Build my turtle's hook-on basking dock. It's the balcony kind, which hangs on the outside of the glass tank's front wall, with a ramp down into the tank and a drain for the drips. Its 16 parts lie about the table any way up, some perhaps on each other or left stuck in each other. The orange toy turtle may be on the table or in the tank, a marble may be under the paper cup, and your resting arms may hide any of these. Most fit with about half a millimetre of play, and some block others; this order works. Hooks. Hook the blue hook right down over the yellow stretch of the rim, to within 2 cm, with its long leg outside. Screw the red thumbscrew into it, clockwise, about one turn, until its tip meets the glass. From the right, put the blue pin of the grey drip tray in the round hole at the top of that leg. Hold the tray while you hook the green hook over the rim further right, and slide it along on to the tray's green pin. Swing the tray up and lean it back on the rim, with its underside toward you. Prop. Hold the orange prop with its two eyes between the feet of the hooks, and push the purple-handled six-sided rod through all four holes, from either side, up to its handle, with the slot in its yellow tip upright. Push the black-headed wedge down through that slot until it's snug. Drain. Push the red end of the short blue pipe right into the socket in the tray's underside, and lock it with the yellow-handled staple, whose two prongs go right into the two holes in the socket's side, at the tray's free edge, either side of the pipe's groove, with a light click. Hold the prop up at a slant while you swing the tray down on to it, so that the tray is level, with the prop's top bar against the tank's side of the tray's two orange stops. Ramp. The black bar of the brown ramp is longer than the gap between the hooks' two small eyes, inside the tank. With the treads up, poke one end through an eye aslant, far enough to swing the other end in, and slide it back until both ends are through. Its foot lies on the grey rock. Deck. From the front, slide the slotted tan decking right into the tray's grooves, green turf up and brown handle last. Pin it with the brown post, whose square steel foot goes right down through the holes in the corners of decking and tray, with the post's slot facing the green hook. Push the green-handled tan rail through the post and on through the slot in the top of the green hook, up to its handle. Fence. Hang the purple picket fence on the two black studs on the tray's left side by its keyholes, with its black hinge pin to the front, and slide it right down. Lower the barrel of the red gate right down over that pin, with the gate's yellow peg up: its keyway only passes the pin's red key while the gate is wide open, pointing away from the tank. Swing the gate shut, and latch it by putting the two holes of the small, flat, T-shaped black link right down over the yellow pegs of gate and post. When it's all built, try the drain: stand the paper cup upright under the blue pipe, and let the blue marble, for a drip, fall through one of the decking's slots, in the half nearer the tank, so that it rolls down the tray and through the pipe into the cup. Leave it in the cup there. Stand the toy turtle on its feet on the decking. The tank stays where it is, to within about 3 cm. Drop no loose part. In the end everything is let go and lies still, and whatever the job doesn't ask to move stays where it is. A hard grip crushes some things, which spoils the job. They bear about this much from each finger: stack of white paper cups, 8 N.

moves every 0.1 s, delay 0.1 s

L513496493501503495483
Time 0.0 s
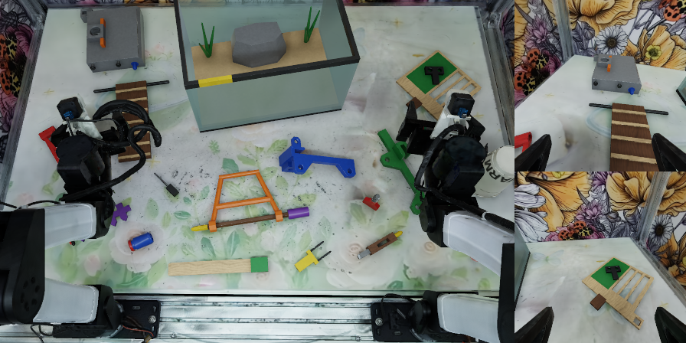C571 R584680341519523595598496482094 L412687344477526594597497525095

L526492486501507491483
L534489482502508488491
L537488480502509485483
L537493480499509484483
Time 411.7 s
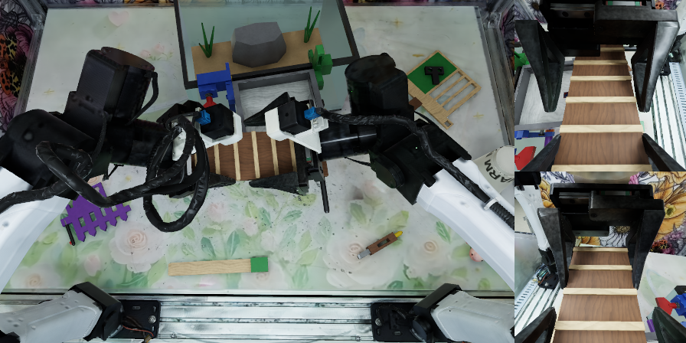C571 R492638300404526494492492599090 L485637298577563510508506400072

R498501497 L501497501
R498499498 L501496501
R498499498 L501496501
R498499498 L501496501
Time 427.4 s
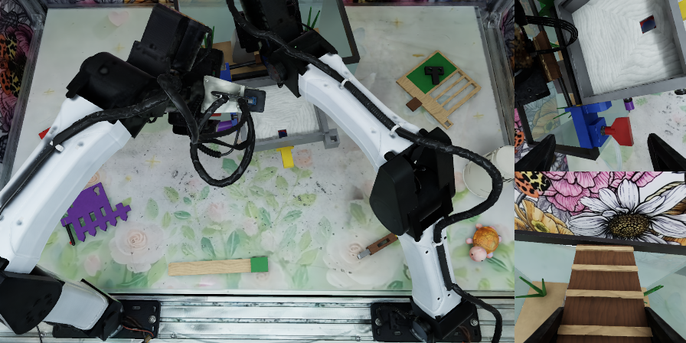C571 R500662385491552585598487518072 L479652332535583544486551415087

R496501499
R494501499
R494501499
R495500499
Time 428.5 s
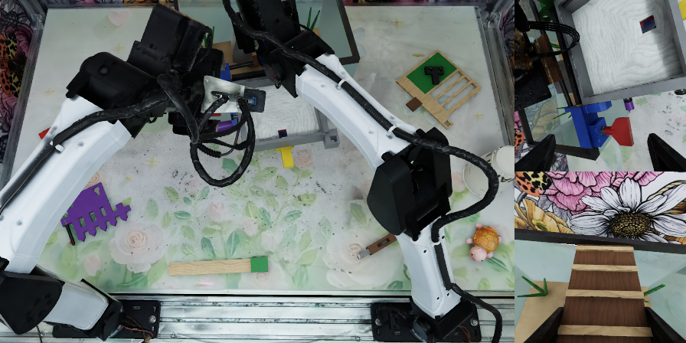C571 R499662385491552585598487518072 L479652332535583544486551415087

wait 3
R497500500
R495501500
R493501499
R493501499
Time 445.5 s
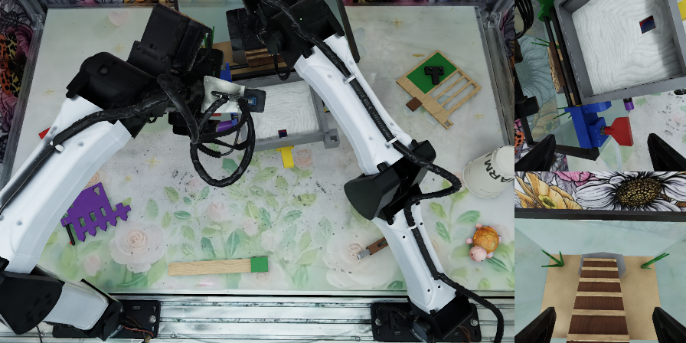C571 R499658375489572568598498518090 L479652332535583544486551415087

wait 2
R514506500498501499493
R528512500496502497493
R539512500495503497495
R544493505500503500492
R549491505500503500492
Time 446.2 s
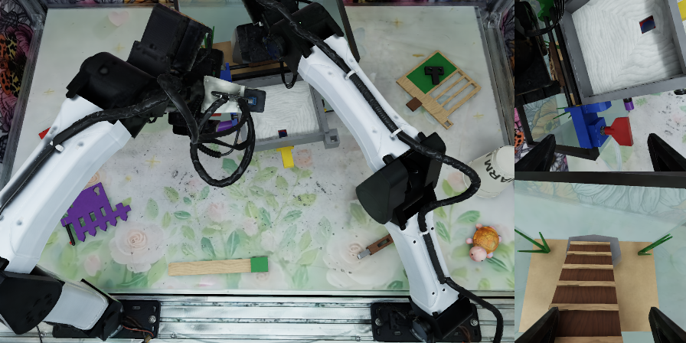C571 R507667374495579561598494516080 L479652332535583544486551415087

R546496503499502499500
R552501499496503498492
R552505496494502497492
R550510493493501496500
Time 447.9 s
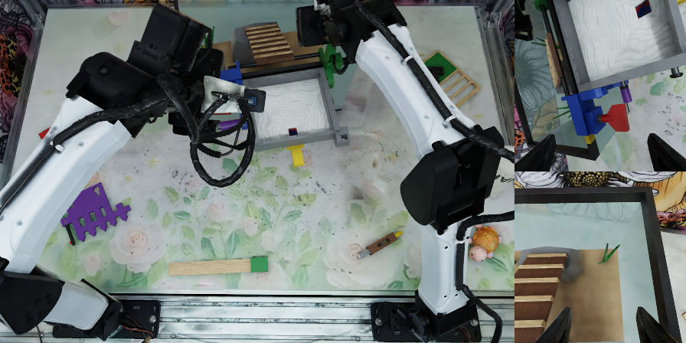C571 R526664382492576565599498514060 L479652332535583544486551415087

R521463499505498508486
R533454489508495513475
R542436485514493517482
R529436489516493515474
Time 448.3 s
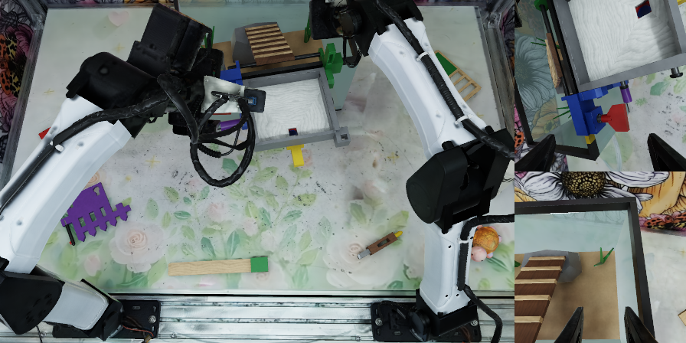C571 R535660379487575565599505514030 L479652332535583544486551415087

R521429486521490515483
R518435481522488514491
R523444467522485513487
R530437462526486513488
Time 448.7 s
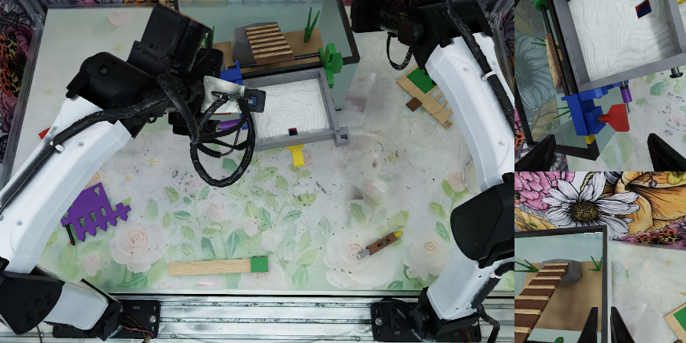C571 R544645373474562574597515521003 L479652332535583544486551415087

R526437462528486511500
R516441462528485508500
R508451465526486506500
R504467465523483504500
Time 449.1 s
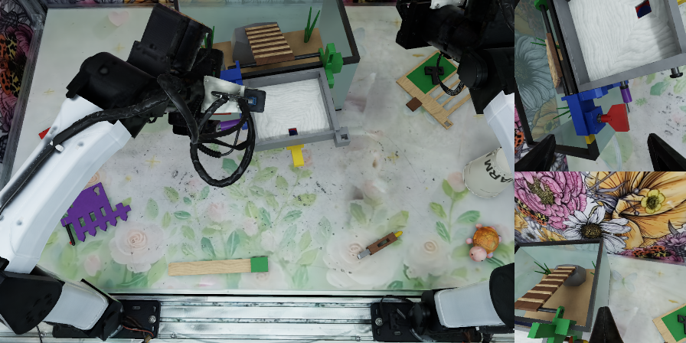C571 R554632361464543583593518531000 L479652332535583544486551415087

R503476464522482502500
R500488472519479501500
R493496478517476500500
R485509489514472499500
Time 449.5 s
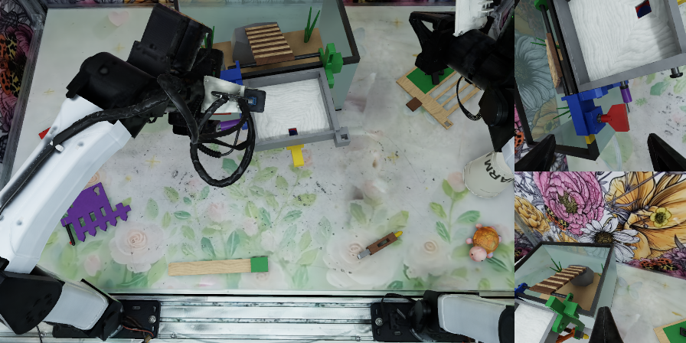C571 R557632354451531581587516547000 L479652332535583544486551415087

R481521494511470499500
R484517497508477499500
R485525495507476500500
R486525492508475501500
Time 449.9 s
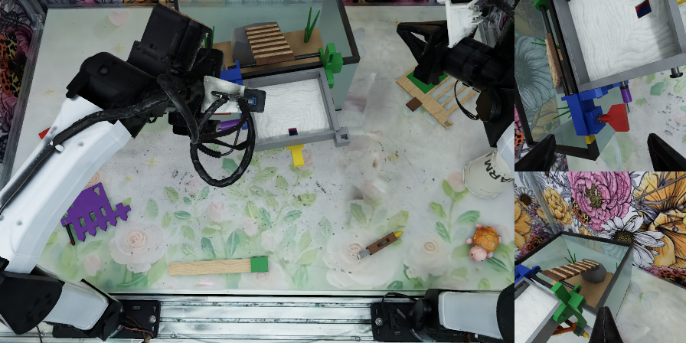C571 R553640355434528570575513565000 L479652332535583544486551415087

R488531490509472503500
R490538488508471504500
R491536483509471507500
R492531479511471509500
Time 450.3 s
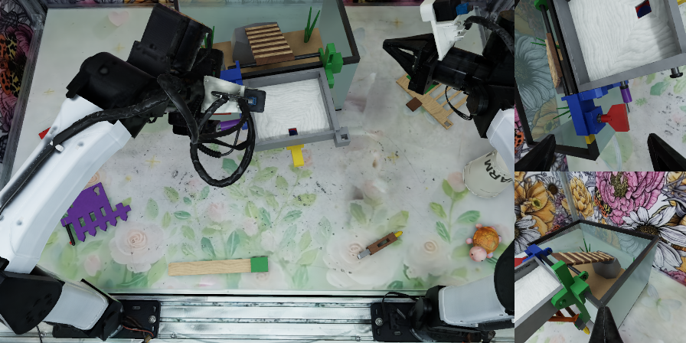C571 R551653355419524554557514581000 L479652332535583544486551415087

R487527477511474509500
R483523478511478509500
R484514480510483507500
R483508484509488505500
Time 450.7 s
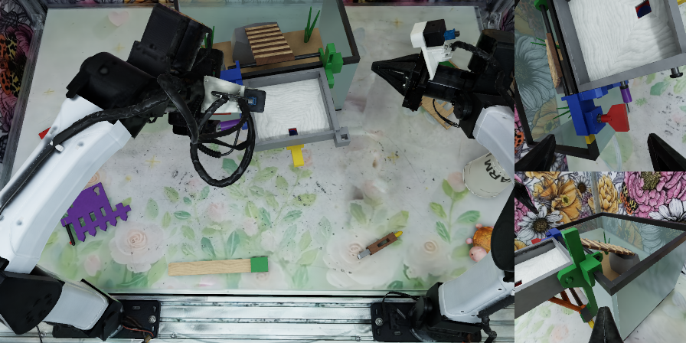C571 R548664352409515539541513590000 L479652332535583544486551415087

R481504487507491504500
R481504489504493503500
R484506490502495503500
R488506492501496503500
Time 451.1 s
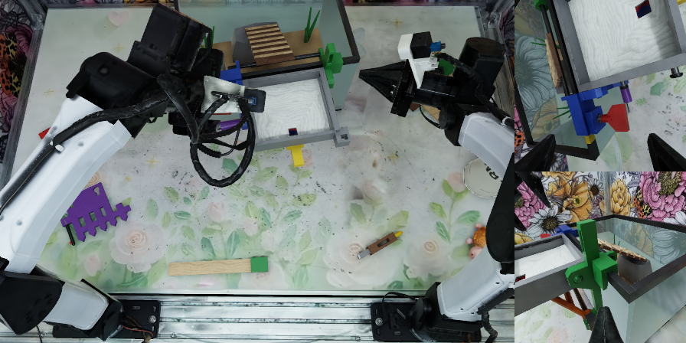C571 R542665351407511534535508593000 L479652332535583544486551415087

R491506492500497502500
R492506493500497502500
R491507493
R491508493
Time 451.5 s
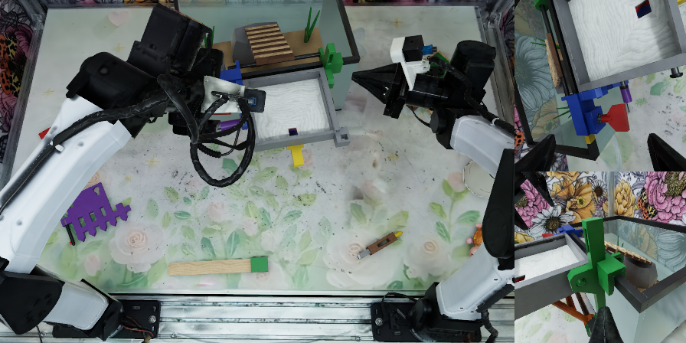C571 R540666350406509533533506594000 L479652332535583544486551415087

R493508493
R496506494
R498504495
R499504495
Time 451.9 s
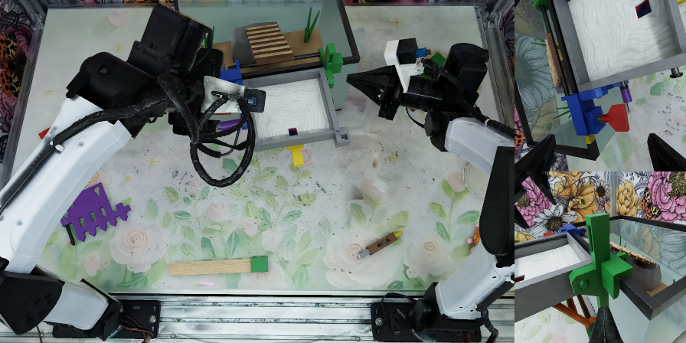C571 R538667350406509532532506594000 L479652332535583544486551415087

R499505494
R499505494
R499505494497499501500
R499504495
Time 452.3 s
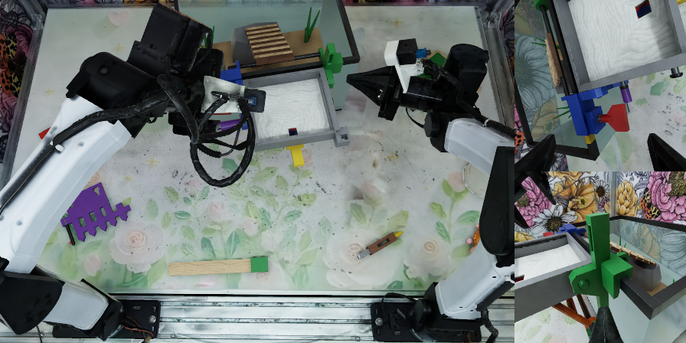C571 R538668350406509532533507594000 L479652332535583544486551415087

R499501496
R499500497
R500499498
R500499499
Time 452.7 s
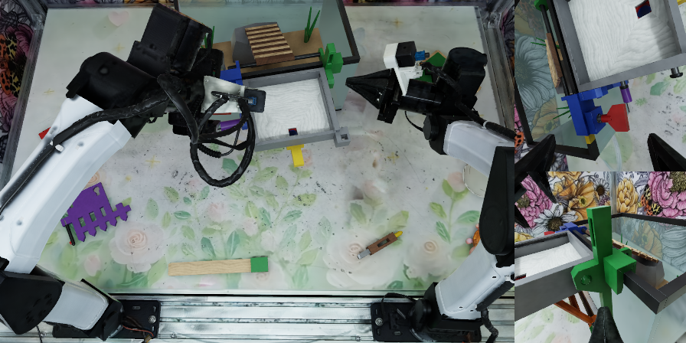C571 R538669349406509532533509594000 L479652332535583544486551415087

R500498499
R500498499
hold
hold
hold
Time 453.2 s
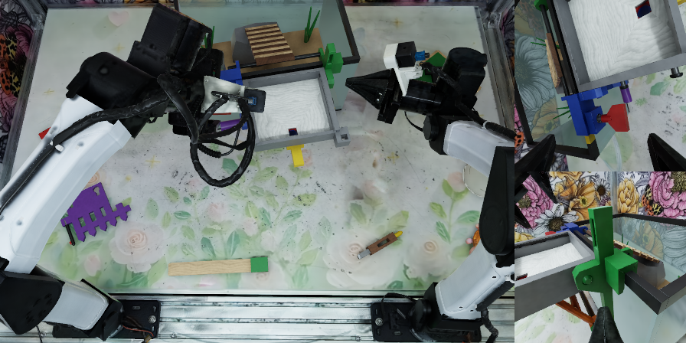C571 R538669349405509531532509594000 L479652332535583544486551415087

hold
R492499501
R485499502
R486499503
R486500505
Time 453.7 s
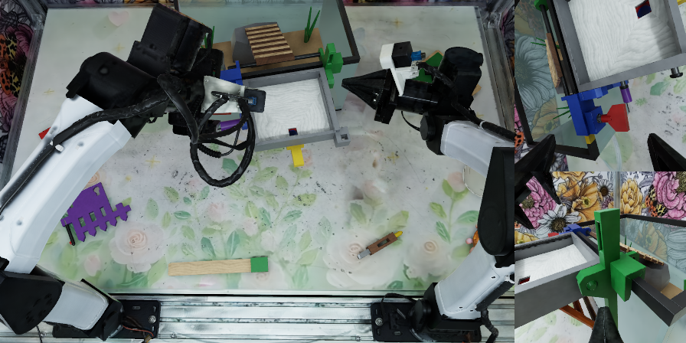C571 R534668348404508528529508595000 L479652332535583544486551415087

R489501507501503500500
R490502508501503499500
R491503506500503499500
R493502506500504499500
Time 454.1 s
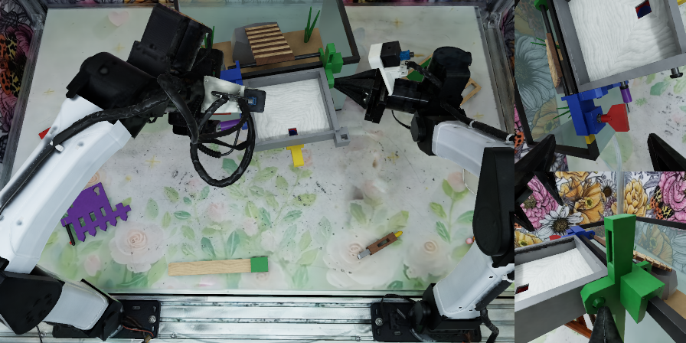C571 R531668348404508528529508595000 L479652332535583544486551415087

R491501504500503500500
R489501503
R490501501
R488502500
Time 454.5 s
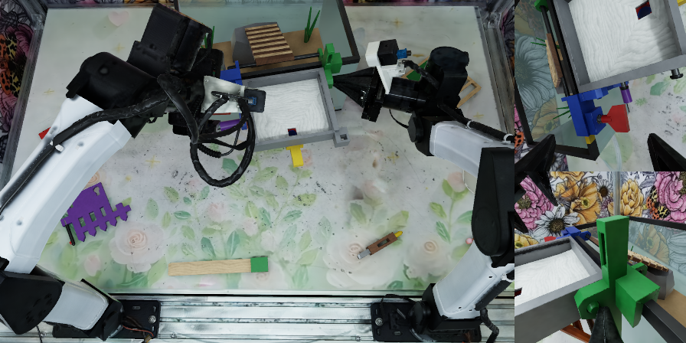C571 R530667350405508531532508595000 L479652332535583544486551415087

R487503498
R488504498
R489504498
R491504498
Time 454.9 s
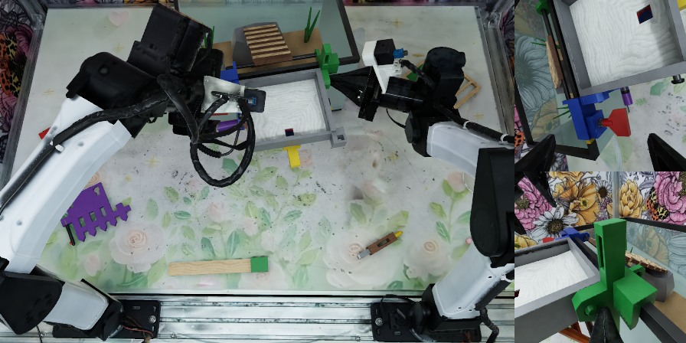C571 R529667350405508532532507594000 L479652332535583544486551415087

R492504498
R492504498
R492504498
R493504498
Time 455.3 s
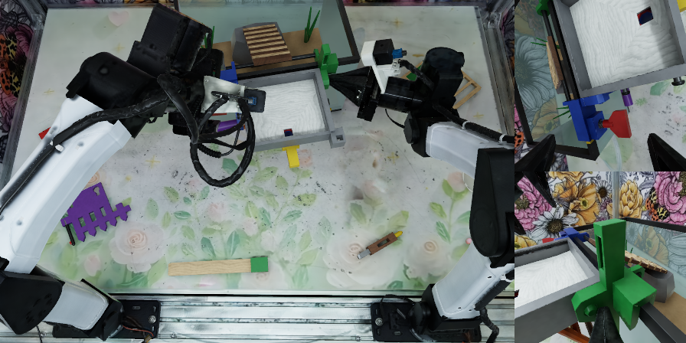C571 R527667350405508532532507594000 L479652332535583544486551415087

R496504498
R499504499
R500503499
R500503499
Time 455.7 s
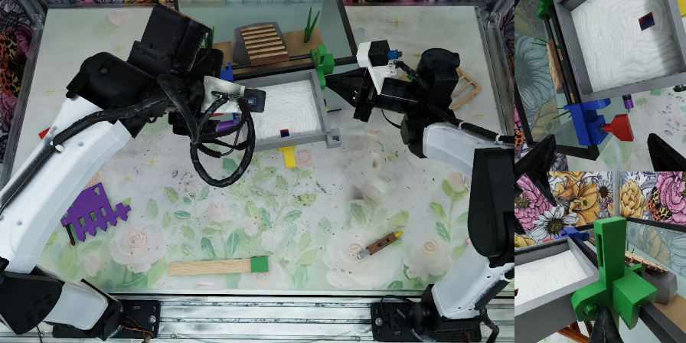C571 R526668350405508531532507594000 L479652332535583544486551415087

R500502499
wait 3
R513500497
R527500494
R537500491497506498521
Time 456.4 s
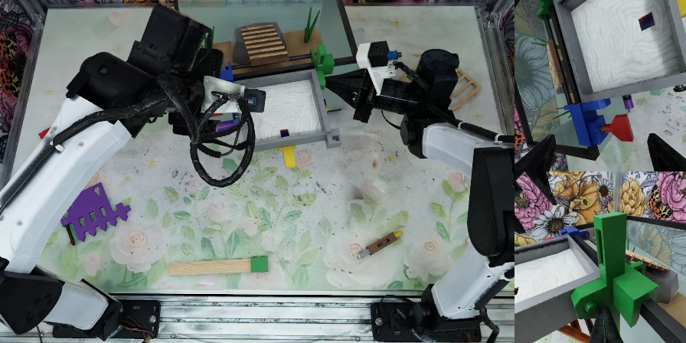C571 R527670348405509529530510595000 L479652332535583544486551415087

R544497491497512496521
R544491492497518494539
R542488494498520493525
R543492496496523492537
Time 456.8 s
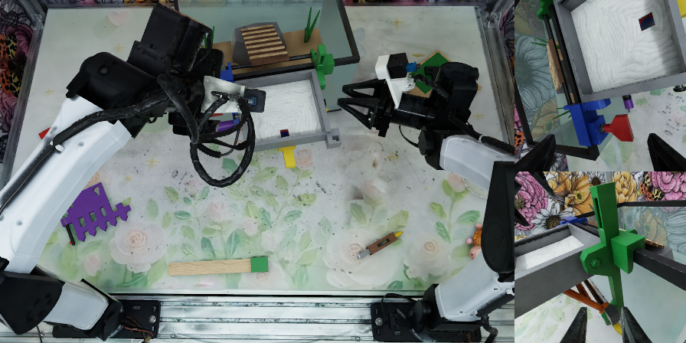C571 R537671343409514538540518590045 L479652332535583544486551415087

R545498497493524491525
R546501497491525490530
R546501497491525489518
R546503495490524488510
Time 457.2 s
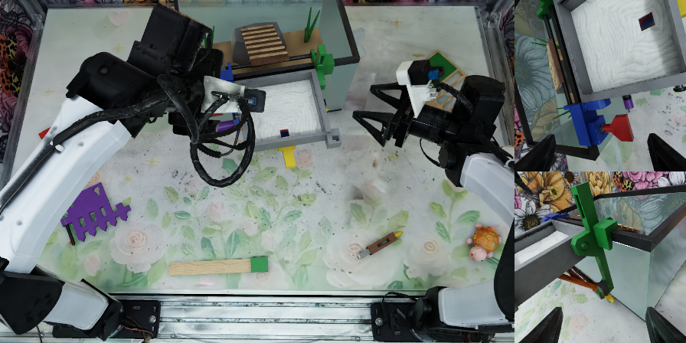C571 R548672339419525553559524577086 L479652332535583544486551415087

R547504494489524487500
R548507498488523487500
R549509501488522487500
R549512512487522486500
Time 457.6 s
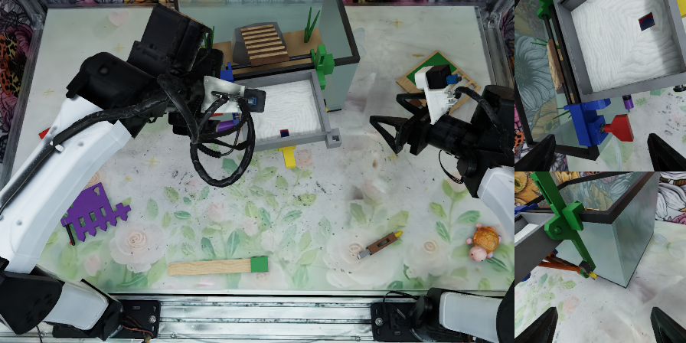C571 R558675336434541563574528560087 L479652332535583544486551415087

R549508522489521485500
R547507532491520485500
R547512535491519486500
R543512531492517488500
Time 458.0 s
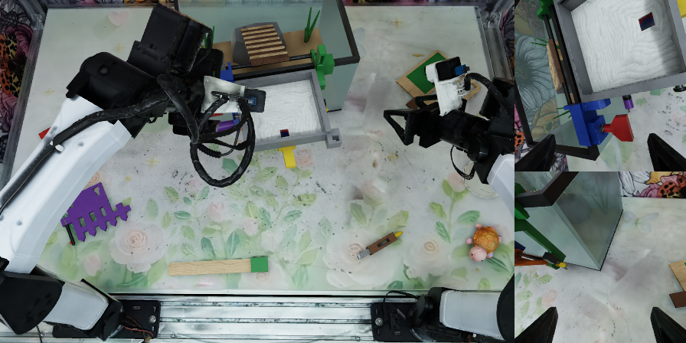C571 R568681343449557565586527544087 L479652332535583544486551415087

R542510533493516488500
R543507535494516488500
R542505535494515488500
R542506535494516488500
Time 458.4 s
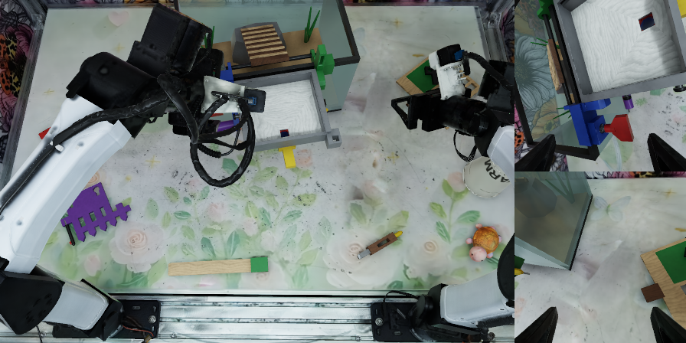C571 R576688352461568563592523532087 L479652332535583544486551415087

R543507535493516487500
R542506533494516488500
R542507533493515487500
R541507531493515487500
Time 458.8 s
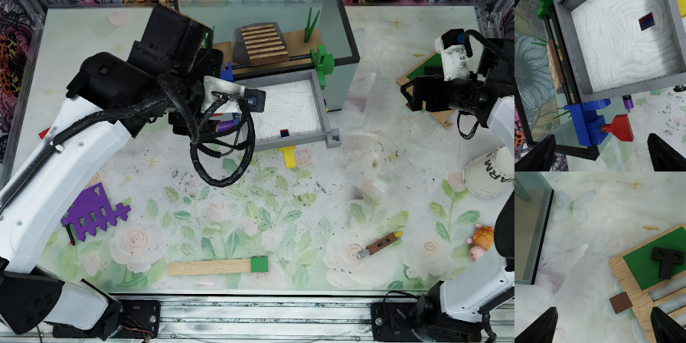C571 R585693361475577559597517519087 L479652332535583544486551415087

R539505531494514488500
R532501521496511490500
R529499516497510491500
R527498515497509492500
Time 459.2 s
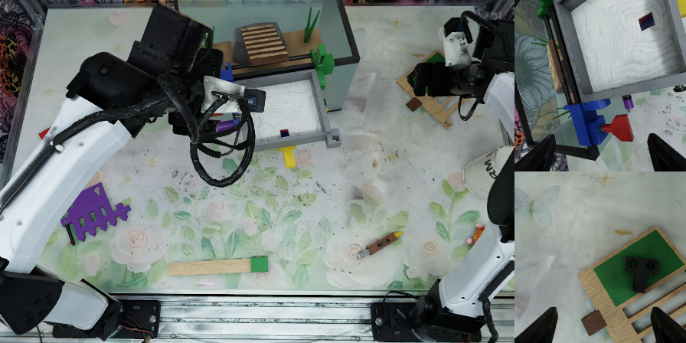C571 R591698368486583554599510510087 L479652332535583544486551415087

R527497517498509492500
R526496516499508493500
R524495512499507493500
R523494511500507494500
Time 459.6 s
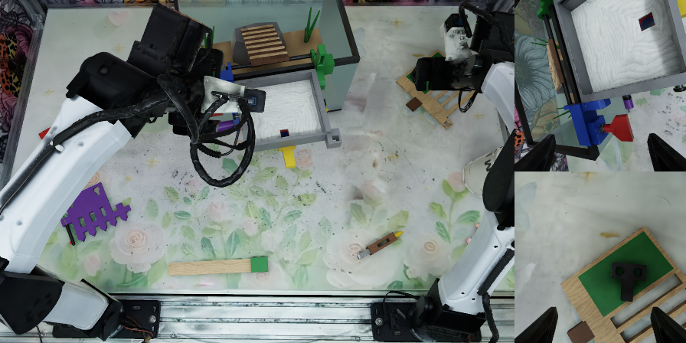C571 R594700372492585551600506506087 L479652332535583544486551415087

R522493512500506494500
R521493511500506494500
R521493512500506494500
R520492510501506495500
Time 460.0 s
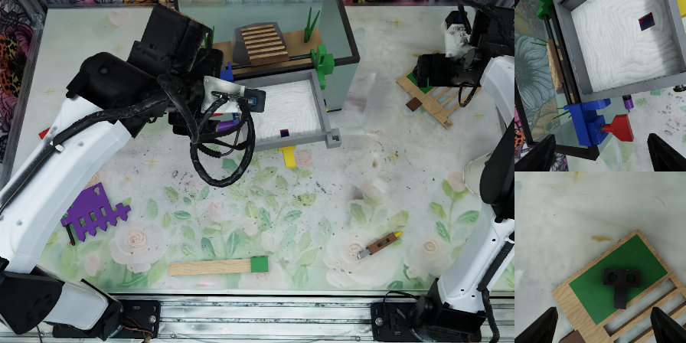C571 R596701374495587549600504504087 L479652332535583544486551415087

R518491508502505496500
R517490506502504496500
R516489505502504496500
R516489506503504496500
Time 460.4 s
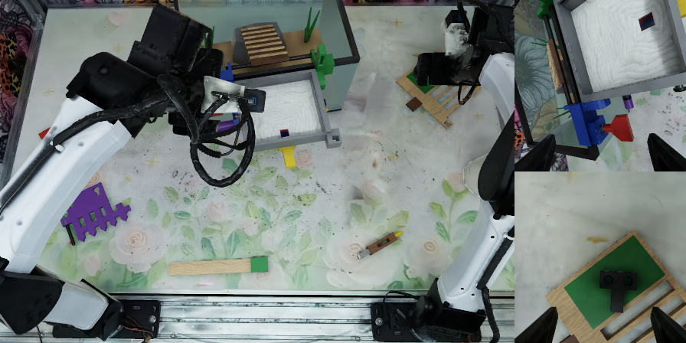C571 R596702375496588548600503502087 L479652332535583544486551415087

R516489506503504497500
R514490506503503497500
R511492504502502498500
R508496502
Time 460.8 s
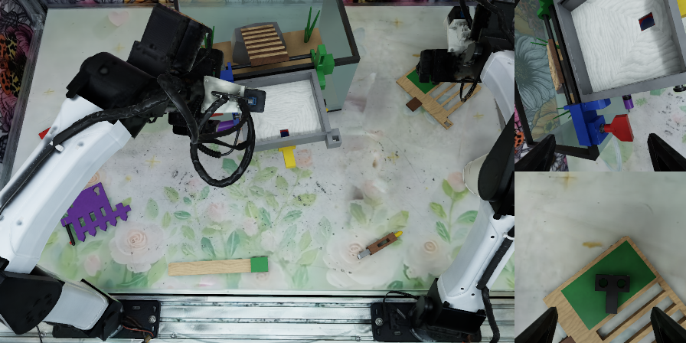C571 R598699376499587550600500501087 L479652332535583544486551415087

R506499500
R503501499
hold
hold
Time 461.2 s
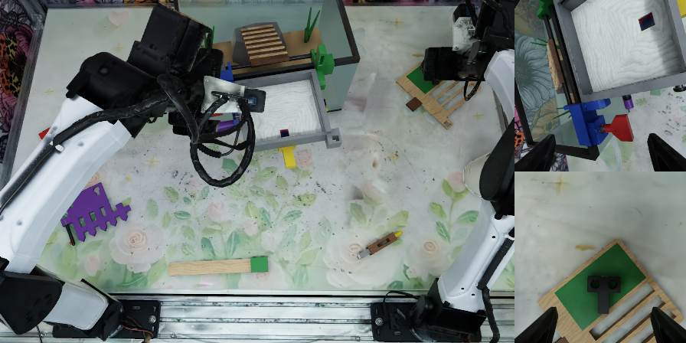C571 R600699376501586550600500499087 L479652332535583544486551415087

hold
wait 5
L503497497502494495488
L506493494505488490488
L507488491507484486480
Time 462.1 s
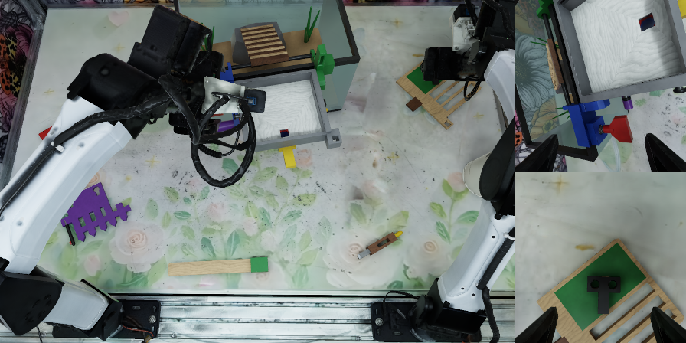C571 R600699376501586550600500499087 L480653331535583544490550414076

L508479493510481482486
L507475497511479479480
L506477498510479478487
L505479498509479477481
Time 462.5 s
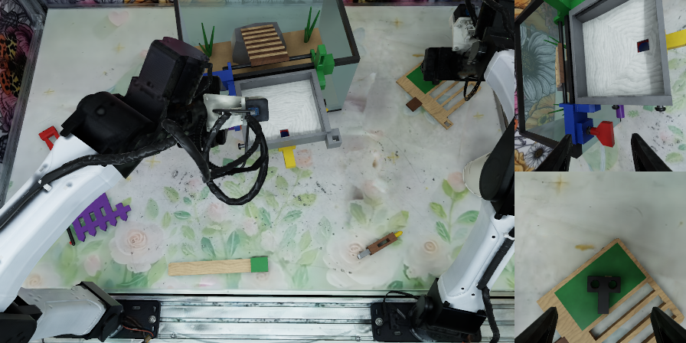C571 R600699376501586550600500499087 L482650325540574555512555417050

L505479498509479476487
L503479498508480475493
L503478498508481474500
L501477497508482473500
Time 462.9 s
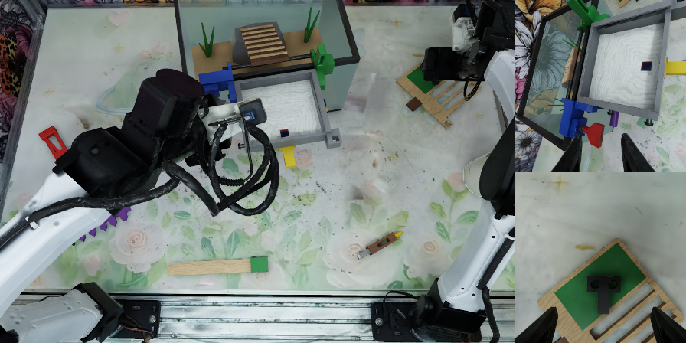C571 R600699376501586550600500499087 L483648321544563564536553423038

L501477496508482472500
L500477495507483472500
L499477496506484471500
L497478496505485470500
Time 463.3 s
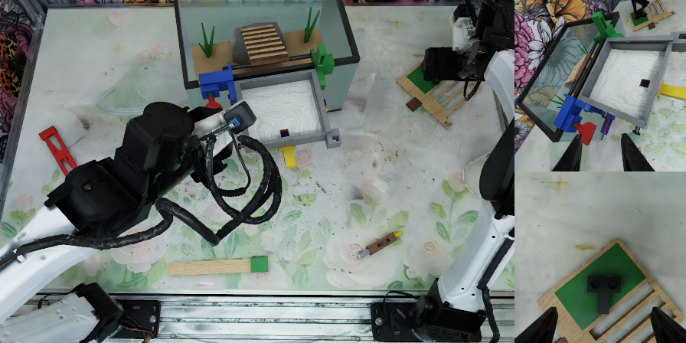C571 R600699376501586550600500499087 L483646316548550572557544431038

L496479495505486470500
L496480493504487470500
L496480493504487469500
L494481493504488469500
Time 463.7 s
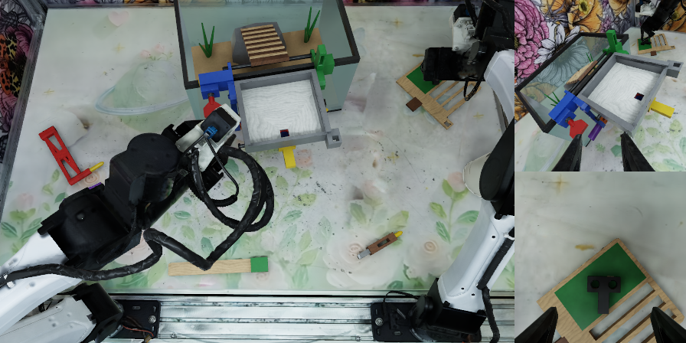C571 R600699376501586550600500499087 L482645312551538577573527438038

L493481493503488469500
L492482494502489469500
L492482494502490468500
L493486498500490469500
